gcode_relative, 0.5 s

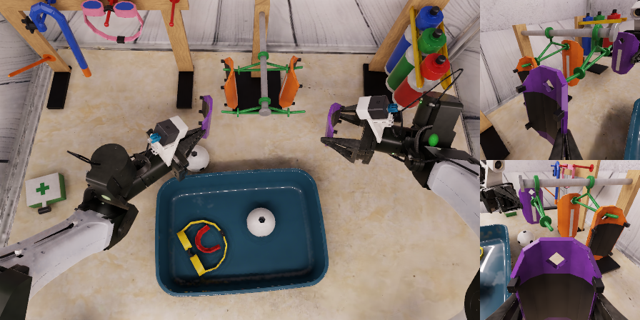R 445 -186 158, 32 93 -20, 95 -32 -1, 63. L 420 83 167, 67 -74 -12, -75 -66 -10, 4. Camera 154 -4 754, 34 1 -94, 2 -100 0

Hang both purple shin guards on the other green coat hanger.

T1 G91 G1 X6.5 Y8.4 Z-9.0 A1.4 B0.8 C-0.2 S49.8
T2 G91 G1 X-0.3 Y-0.5 Z0.0 A0.0 B0.0 C0.0 S0.0
